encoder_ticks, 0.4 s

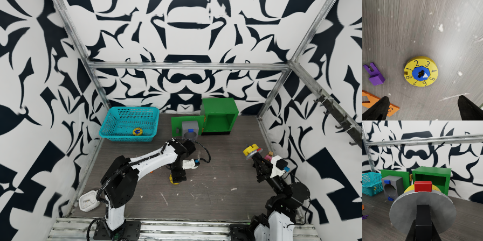R joints -38 41 11 37 -63 7, 259 -312 252, 90 44 4, 44 -90 0, 14. L joints -47 111 86 -65 0 28, 247 47 85, -1 0 -100, -96 -26 1, 89. Camera -60 27 873, 65 0 -76, 2 -100 1
1621,2512,2173,2467,1327,2125,14,1510,3316,3028,1306,2049,2372,89

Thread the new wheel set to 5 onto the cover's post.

1621,2509,2175,2471,1334,2129,0,1514,3333,2974,1379,2047,2376,89
